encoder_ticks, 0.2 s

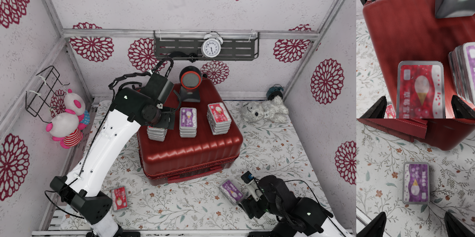R joints 39 30 26 -52 1 2, 137 -195 100, 46 35 -82, 60 -80 0, 80. L joints -33 97 119 -82 -14 -21, 328 138 333, 55 -7 -83, -14 -99 -1, 86. Camera -121 77 879, 64 -2 -77, -1 -100 1
2495,2390,2348,1460,2055,2076,80,1675,3147,3398,1111,1891,1805,86

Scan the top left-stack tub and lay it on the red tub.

2504,2388,2364,1448,2066,2089,80,1676,3148,3398,1113,1897,1808,88
